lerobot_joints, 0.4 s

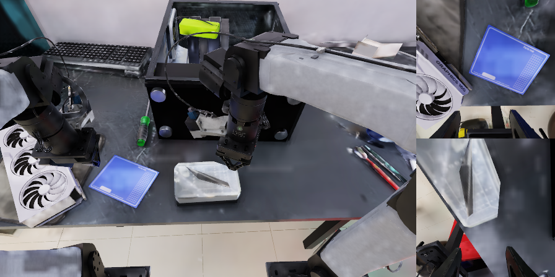R joints 36 91 77 -76 0 -31, 225 -66 143, 1 1 -100, 92 -38 1, 51. L joints 12 75 60 -68 2 12, 228 274 128, 12 0 -99, 0 -100 0, 57. Camera -67 10 564, 63 -3 -77, -3 -100 1
{"right_j1.pos": 36.3, "right_j2.pos": 90.6, "right_j3.pos": 77.3, "right_j4.pos": -75.9, "right_j5.pos": -0.2, "right_j6.pos": -31.3, "right_grip.pos": 55, "left_j1.pos": 12.0, "left_j2.pos": 75.0, "left_j3.pos": 60.0, "left_j4.pos": -68.2, "left_j5.pos": 1.5, "left_j6.pos": 12.1, "left_grip.pos": 61}

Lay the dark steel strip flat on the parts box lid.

{"right_j1.pos": 27.5, "right_j2.pos": 83.5, "right_j3.pos": 73.5, "right_j4.pos": -78.8, "right_j5.pos": -0.1, "right_j6.pos": -41.1, "right_grip.pos": 63, "left_j1.pos": 12.0, "left_j2.pos": 75.0, "left_j3.pos": 60.0, "left_j4.pos": -68.2, "left_j5.pos": 1.5, "left_j6.pos": 12.1, "left_grip.pos": 62}
